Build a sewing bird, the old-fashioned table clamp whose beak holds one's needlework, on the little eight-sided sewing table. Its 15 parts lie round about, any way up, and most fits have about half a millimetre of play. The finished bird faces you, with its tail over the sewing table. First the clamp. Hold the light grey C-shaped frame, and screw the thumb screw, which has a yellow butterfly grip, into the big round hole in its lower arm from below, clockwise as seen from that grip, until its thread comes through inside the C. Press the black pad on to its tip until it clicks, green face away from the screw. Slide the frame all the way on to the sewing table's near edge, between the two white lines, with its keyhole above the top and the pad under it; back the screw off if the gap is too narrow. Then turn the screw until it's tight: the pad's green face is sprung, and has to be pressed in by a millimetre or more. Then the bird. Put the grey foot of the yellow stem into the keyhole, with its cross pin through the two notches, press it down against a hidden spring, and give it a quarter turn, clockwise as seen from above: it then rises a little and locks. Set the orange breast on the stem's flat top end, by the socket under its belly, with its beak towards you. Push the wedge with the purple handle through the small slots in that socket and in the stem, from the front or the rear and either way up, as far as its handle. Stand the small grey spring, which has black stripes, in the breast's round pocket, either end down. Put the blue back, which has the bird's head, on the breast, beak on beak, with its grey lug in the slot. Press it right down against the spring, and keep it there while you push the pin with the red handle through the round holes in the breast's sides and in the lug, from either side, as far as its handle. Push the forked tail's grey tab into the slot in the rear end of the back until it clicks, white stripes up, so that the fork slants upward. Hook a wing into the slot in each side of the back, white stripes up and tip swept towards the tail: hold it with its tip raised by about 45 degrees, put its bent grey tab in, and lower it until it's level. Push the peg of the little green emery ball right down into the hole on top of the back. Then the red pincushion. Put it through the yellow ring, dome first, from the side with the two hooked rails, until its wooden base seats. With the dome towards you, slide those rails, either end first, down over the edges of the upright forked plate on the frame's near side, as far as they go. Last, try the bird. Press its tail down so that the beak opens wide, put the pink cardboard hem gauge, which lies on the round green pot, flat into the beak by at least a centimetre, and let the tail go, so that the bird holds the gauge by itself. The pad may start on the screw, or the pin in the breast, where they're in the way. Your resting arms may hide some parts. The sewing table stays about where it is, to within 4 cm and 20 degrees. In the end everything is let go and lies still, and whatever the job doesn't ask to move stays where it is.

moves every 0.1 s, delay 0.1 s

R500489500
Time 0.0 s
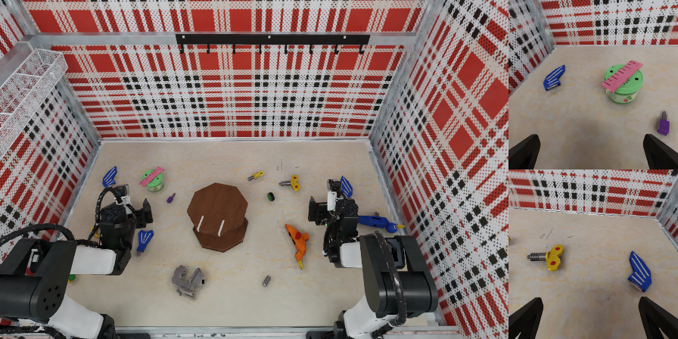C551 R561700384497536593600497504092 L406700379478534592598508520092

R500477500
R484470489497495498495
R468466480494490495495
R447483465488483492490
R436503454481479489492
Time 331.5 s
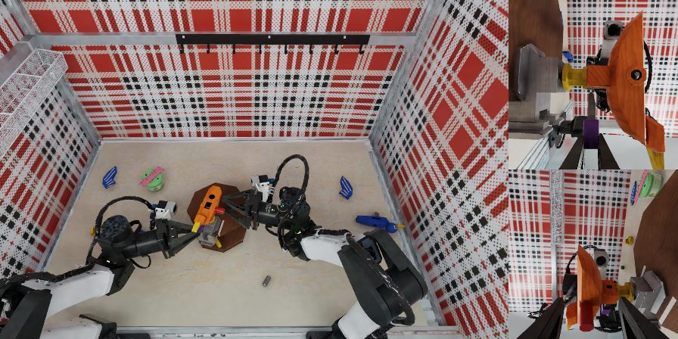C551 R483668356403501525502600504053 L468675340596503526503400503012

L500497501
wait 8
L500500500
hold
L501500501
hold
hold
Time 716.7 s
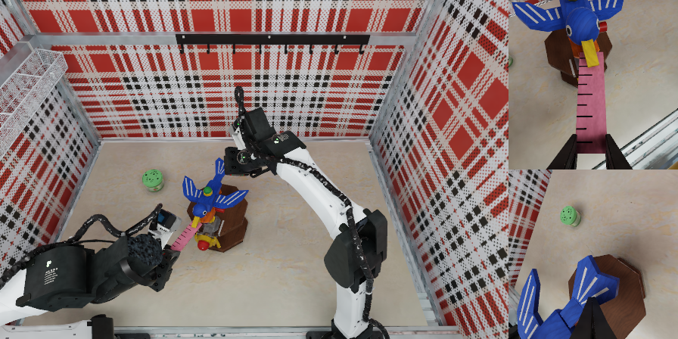C551 R483658379441573535581548534000 L459658318535572560586500450025

R488479493501499504500
R488480493501498504500
R489484494500498504500
R489486495500498504500
R488486496501498504500
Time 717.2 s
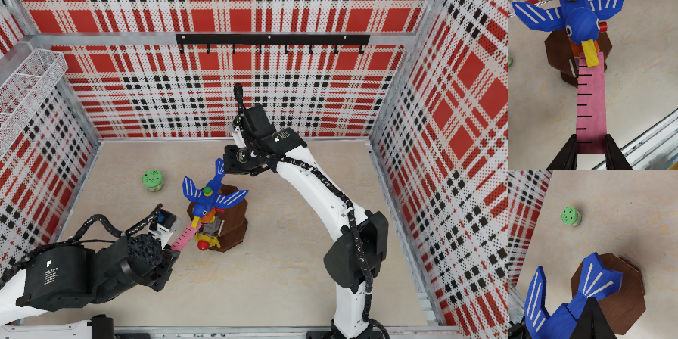C551 R483656379442573535581548534000 L459658318535572560586500450025

R488488497501498504500
R488488497501498504500
R488488497501498505500
R488487497501498505500
R488487497501498505500
R488487497501498505500
R488487497501498505500
R488487497501498505500
R488488497501498504500
R491491498501498504500
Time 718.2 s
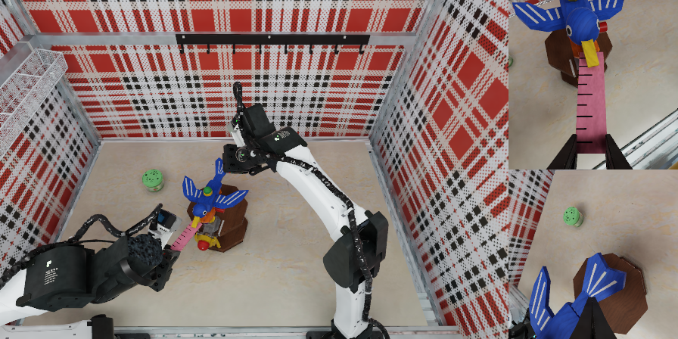C551 R482654378440572535580549535000 L459658318534572560587500450025

R494495499
R497498500
R497499500
R497498500
R498499500
R498499501
R498499501
R498499501
R498499501
R498499501
R498499501
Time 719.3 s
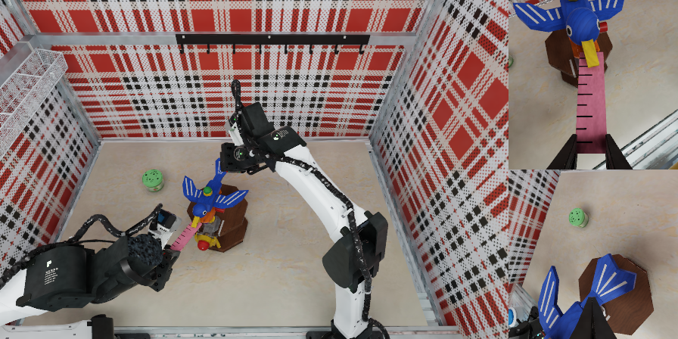C551 R480653378439571534579550536000 L459658319534572560587500450025

hold
hold
hold
hold
R501502499
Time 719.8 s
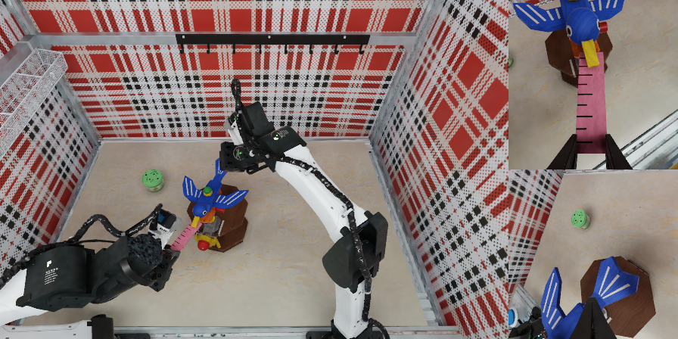C551 R480652378438570535578551536000 L459658319534572560587500450025

R501502499 L500500500500500500524
L500500500500500500524
L500500500500500500520
hold
hold
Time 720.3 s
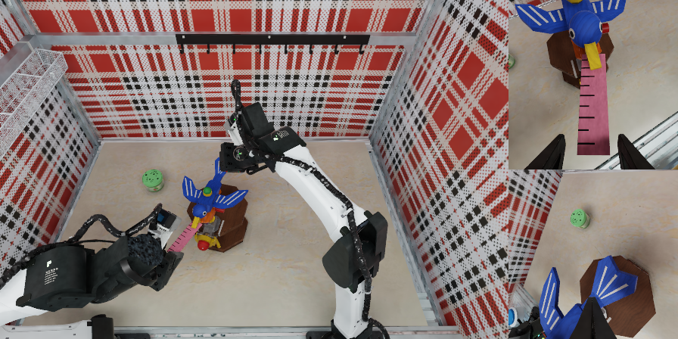C551 R480653378438571534578551536000 L459658319534572561587501451047

hold
L497493492
L492485485
R509493497 L488477480
R518487495 L485472478
R523482491 L485481486
R527479490 L487492493499497502500
R525476488 L489499499499497503500
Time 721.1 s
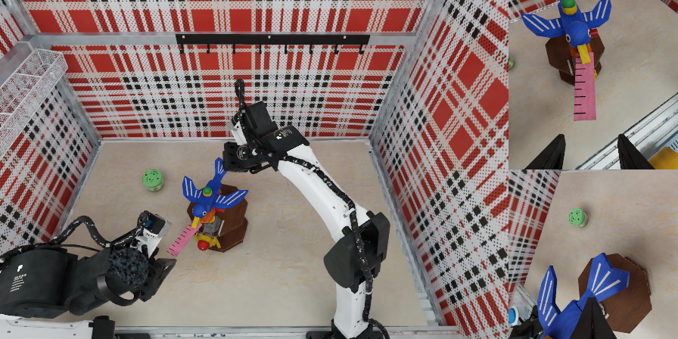C551 R484652378439571534579551534000 L456651312537571560586499448047

R517481488 L492498499
R514483489 L494496500
R513485491 L496495500
R514484492 L497495500
R514481492 L497495500
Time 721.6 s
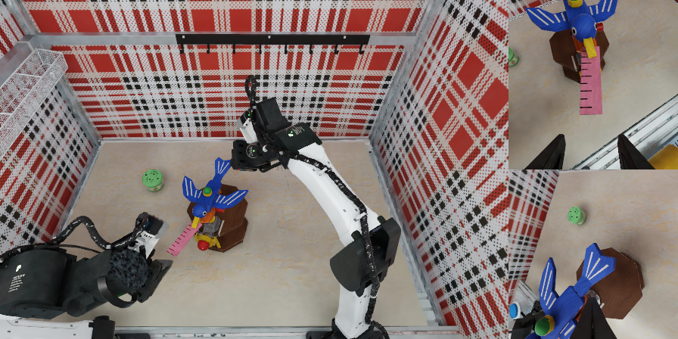C551 R489650376439572533579551534000 L455651312535572559586500449047

R513479491503499500500 L497495500
R513477491504499500500 L497495499
R512477492504499500500 L497495499
R510480493504499501500 L497495500
R508482494503499501500 L497495500
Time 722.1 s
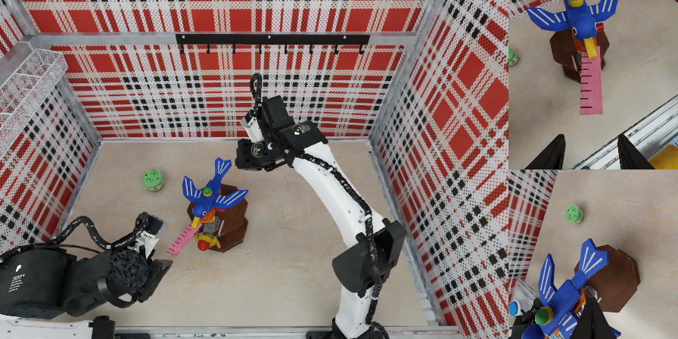C551 R491648375439572533579551533000 L455651312535572559586500449047

R507484494503498501500 L497495500
R506486494503498500500 L497494500
R506485495503498500500 L497495499
R505485495503499500500 L497495499
R505485496504499501500 L497495500
